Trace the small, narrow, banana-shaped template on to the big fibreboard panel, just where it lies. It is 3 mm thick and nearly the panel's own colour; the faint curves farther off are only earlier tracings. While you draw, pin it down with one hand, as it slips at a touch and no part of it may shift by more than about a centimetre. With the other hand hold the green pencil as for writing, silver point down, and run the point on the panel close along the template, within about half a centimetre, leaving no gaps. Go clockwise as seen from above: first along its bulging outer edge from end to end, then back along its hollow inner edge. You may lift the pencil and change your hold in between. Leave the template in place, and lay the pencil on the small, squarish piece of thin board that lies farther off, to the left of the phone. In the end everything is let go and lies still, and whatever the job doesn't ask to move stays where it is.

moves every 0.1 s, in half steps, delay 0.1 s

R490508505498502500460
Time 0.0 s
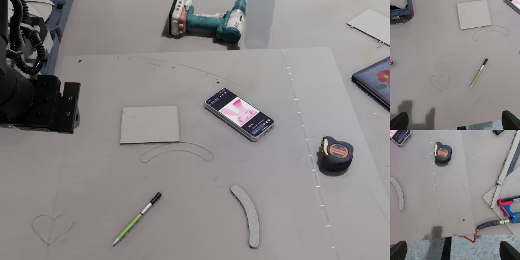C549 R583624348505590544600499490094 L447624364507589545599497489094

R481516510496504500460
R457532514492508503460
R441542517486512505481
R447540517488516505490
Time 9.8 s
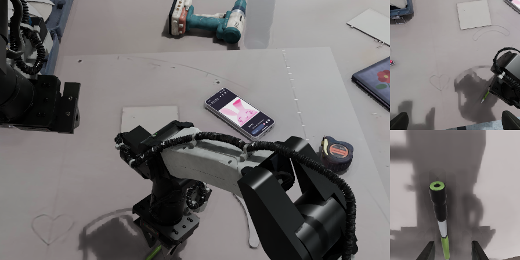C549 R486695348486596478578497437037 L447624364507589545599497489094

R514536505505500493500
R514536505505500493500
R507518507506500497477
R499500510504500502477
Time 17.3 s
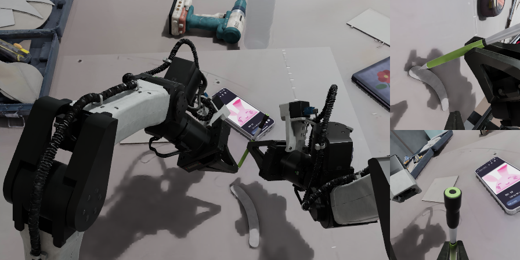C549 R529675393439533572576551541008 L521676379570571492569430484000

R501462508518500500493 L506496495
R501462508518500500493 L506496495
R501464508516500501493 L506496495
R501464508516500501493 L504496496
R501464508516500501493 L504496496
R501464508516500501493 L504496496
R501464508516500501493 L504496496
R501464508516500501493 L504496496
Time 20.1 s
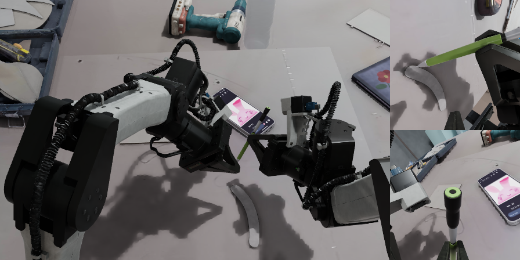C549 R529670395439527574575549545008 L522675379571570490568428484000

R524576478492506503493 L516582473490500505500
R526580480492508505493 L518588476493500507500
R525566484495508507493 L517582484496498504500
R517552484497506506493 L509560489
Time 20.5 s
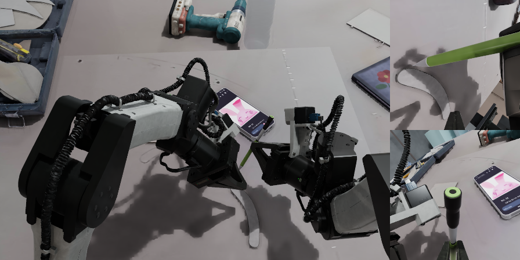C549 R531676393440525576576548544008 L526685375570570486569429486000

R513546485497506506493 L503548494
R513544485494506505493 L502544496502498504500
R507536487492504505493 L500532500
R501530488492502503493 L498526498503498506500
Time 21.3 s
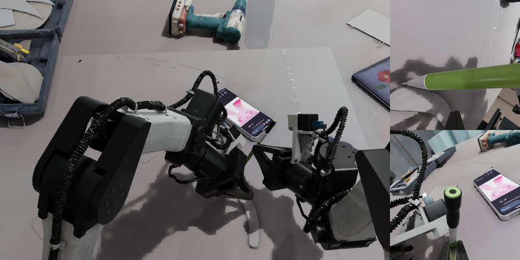C549 R532676393440519578575547546008 L529691375571569486568428486000

R492510495492498503493 L495504508504498504500
R492510495492498503493 L495504508504498504500
R492510495492498503493 L495504508504498504500
R492510495492498503493 L495504508504498504500
R493510495492498503493 L495504508504498504500
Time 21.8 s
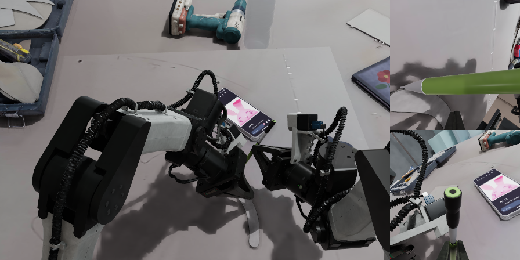C549 R532676393440519577575548546008 L529691375571569486568428486000

R494510497492500503493 L495504508504498504500
R496510496494500501493 L495504508504498504500
R498510496494500501493 L497502506
R498510498494500501493 L497502506
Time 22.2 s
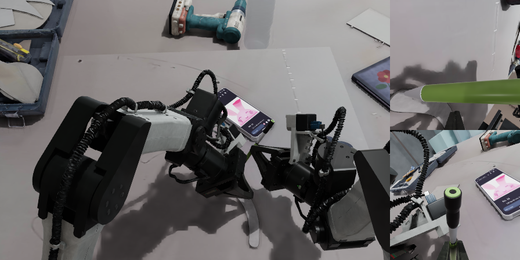C549 R531676393439519577574548547008 L529691375570570487568429486000

R500510498494500501493
R500510498494500501493
R500510498494500501493
R500510498494500501493
R500510498494500501493
R500510498494500501493
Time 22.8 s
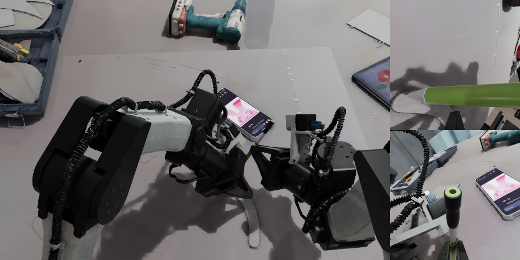C549 R531676393439519577574548547008 L529692376570570488569429485000

R500508498
R500506498
hold
hold
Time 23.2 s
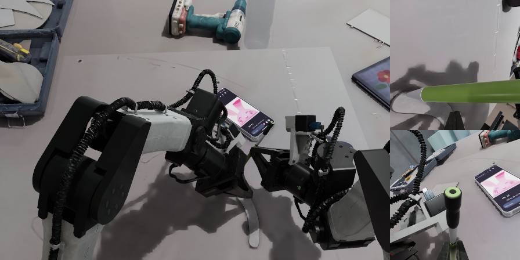C549 R531677393439521577574549545008 L529692376570570488569429485000

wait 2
R500516498 L487516491494498503500
R502532496498502500493 L474534482488496505500
R506540495496502500493 L474544478487498507500
R509546493494504501493 L474552476483498508500
R513548493494506501493 L476550474483498508500
R515542493496506498493 L478544474485498507500
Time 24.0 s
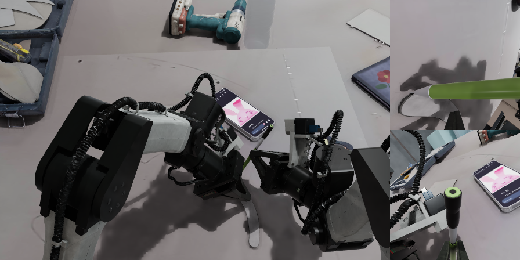C549 R531680392439522576574550544008 L528695375569571487570430487000

R517542492498508498493 L478530474489498509500
R517542490496508498493 L475524472489500513500
R517556484492508497493 L465542463486498519500
R518572480484508495493 L456558454480498526500
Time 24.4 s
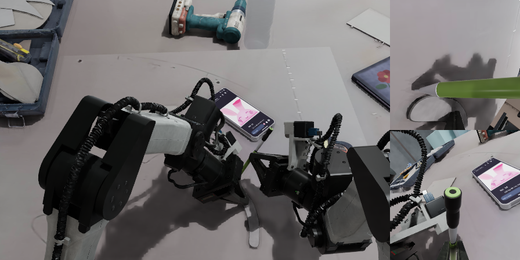C549 R531682392439522576574551544008 L527697375568572486571431488000

R503556466486502495493 L449568450476496528500
R488544451488494495493 L445578443473496533500
R517558462483508487493 L445578443473496533500
R547570482478520482493 L445576443475496530500
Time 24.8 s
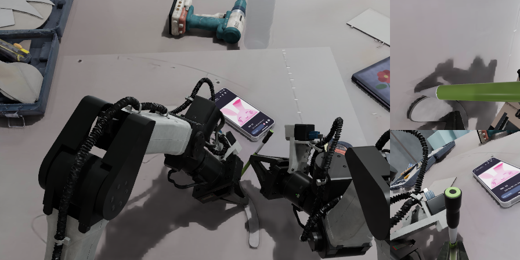C549 R531682391439521577574550545008 L527697375568572486571431488000

R546572480476520480493 L445576443475496530500
R544572472474518480493 L445576443473496531500
R542574458472518480493 L445576443473496531500
R543576446470516481493 L445576443473496531500
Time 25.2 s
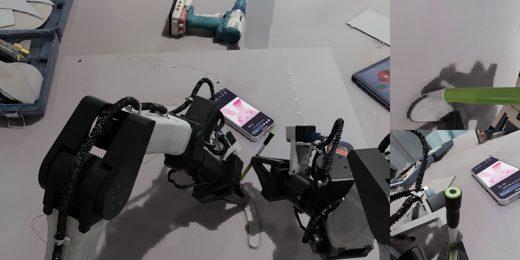C549 R532682390441523577576549543008 L527697375568572486571431488000

R545578442468516481493 L445576443475496530500
R543580438468516481493 L445576443475496530500
R539580436466516479493 L445578443473496531500
R538580434466516479493 L445578443473496531500
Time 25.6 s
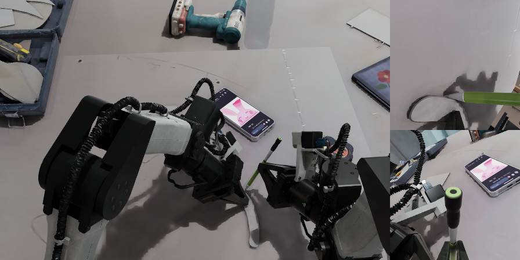C549 R535682386445527579579547539008 L527697375568572486571431488000

R528580431466512479493 L445576443475496530500
R520580428466510479493 L445576443475496530500
R518580426466508479493 L445576443473496531500
R518580426466508479493 L445576443473496531500
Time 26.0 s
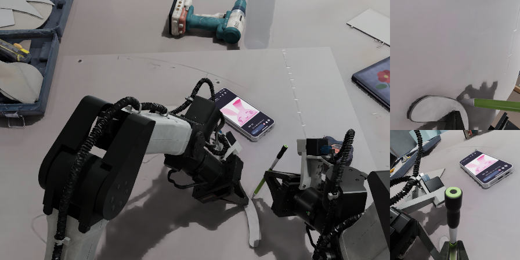C549 R538682381450531581583544534008 L527697375568572486571431488000

R517582424466508479493 L447576442475496530500
R517582422466508479493 L447576442475496530500
R519582422464508479493 L445576443475496530500
R517582422464508479493 L445576443473496531500
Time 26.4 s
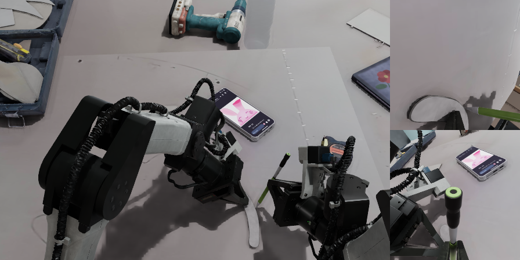C549 R539682375454535582586540531008 L527697375568572486571431488000

R517584422464506477493 L447576442473496531500
R515584420464506477493 L447576442473496531500
R515584420464506477493 L447576442475496530500
R515584418464504477493 L445576443473496533500
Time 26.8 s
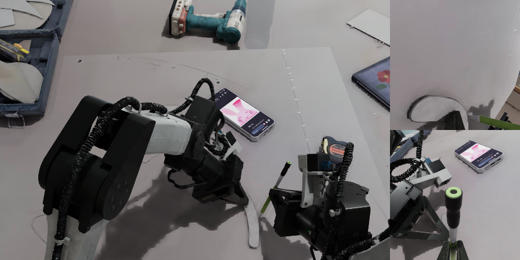C549 R539681370457540581589537528008 L527697375568572486571431488000

R515586418464504477493 L445576443473496533500
R515586418462504477493 L447576442475496530500
R515586418462504477493 L445576443473496531500
R517586418462502475493 L445576443473496533500
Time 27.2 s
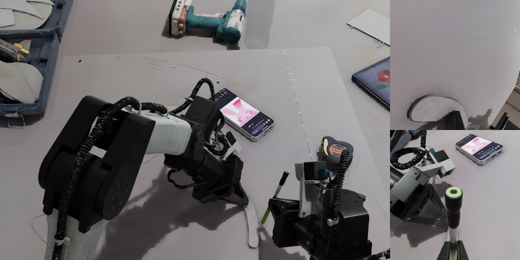C549 R538681364459544580590534527008 L527697375568572486571431487000

R517586418464502475493 L447576442473496533500
R517586420464502475493 L447576442473496533500
R516584426466502477493 L447576442473496531500
R516582432468502477493 L445576443473496531500
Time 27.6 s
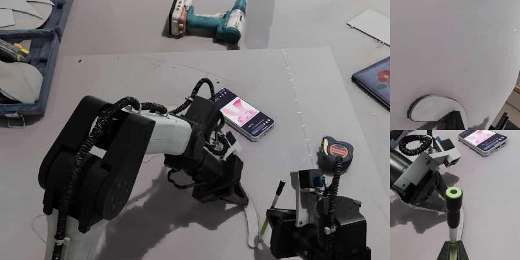C549 R536681359460548578591531528008 L527697375568572486571431487000

R515576440470500479493 L445576443475496530500
R513570445472500480493 L447576442473496533500
R509560463476502482493 L447576442473496533500
R504550482480504482493 L445576443473496531500
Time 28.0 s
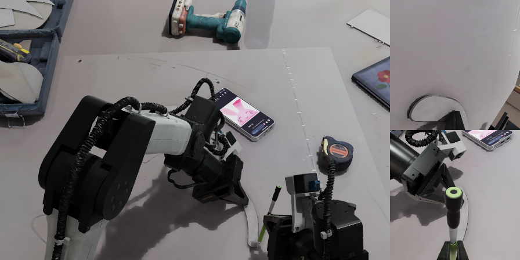C549 R534681356459550577591529529008 L527697375568572486571431487000

R507548493482508481493 L445576443473496531500
R508548499482510481493 L445576443473496533500
R520532494491510487493 L447576442473496533500
R529518485499508494493 L447576442473496531500
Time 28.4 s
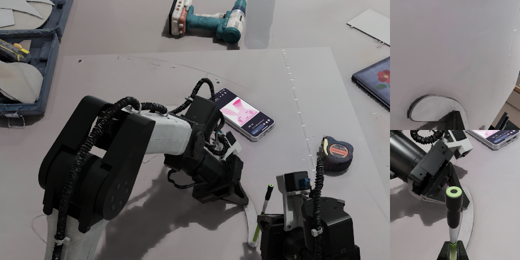C549 R532681357460552576591527530008 L527697375568572486571431487000

R529504483504506496493 L447576442473496531500
R522490480508502499493 L445576443473496533500
R517488488508502499493 L460552453478498522500
R515500489 L473526464483498514500
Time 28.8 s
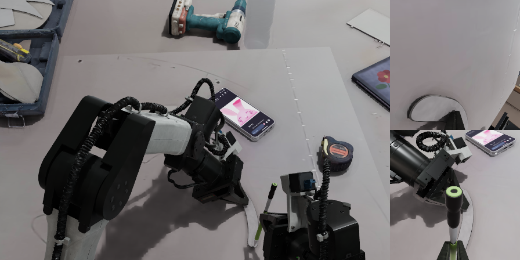C549 R533677356460547578591527530008 L527697375568572486571431487000

R513514489500502496493 L486502475488500505500
R513522489497502494493 L490496479490500503500
R511520489497502494493 L495468486498500498500
R511518491 L499448492505500493500
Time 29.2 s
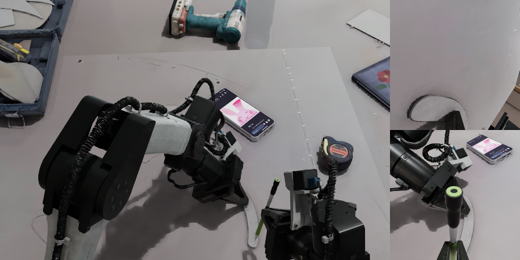C549 R533675356459545580591528531008 L527697375568572486571431487000

R511518491 L502430496509500489500
R513520491497502494493 L504422498511500487500
R511522491497502494493 L504422496511502487500
R511522491497502494493 L501430494509502489500
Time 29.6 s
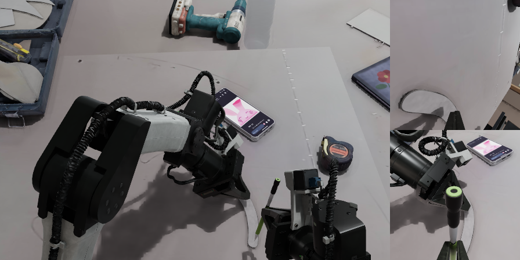C549 R533674356459544580591528531008 L528692376570571489569430484000

R511522491497502494493 L499446490505502492500
R507516493498500496493 L501462490503502494500
R504510496 L501472490
R500504498502500498493 L503480490500500496500
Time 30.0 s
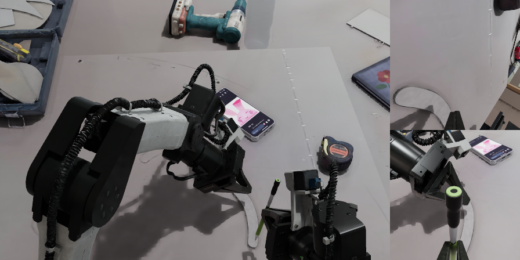C549 R533675356459544580591528531008 L528689377570570491568429483000

R496498500 L503486492
R494494503504500500493 L505490493500500498500
R493488507 L506496495
R495486507504500502493 L503498494
R497486508 L503498494
